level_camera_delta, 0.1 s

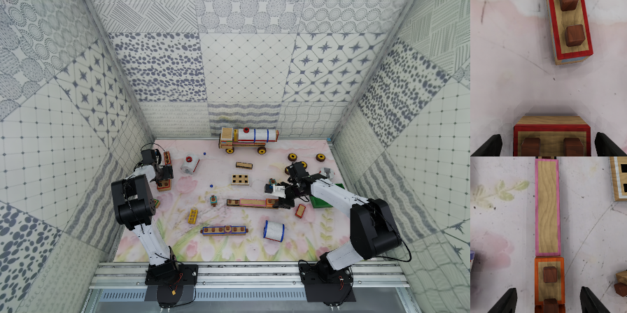R 188 816 401, -52 85 10, 8 -8 99, 55. L -383 855 562, -10 87 48, 98 0 20, 82. Camera 894, 0 78 63, 100 0 0

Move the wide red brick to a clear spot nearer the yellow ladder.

R500500500500500500501 L503513501500501500499
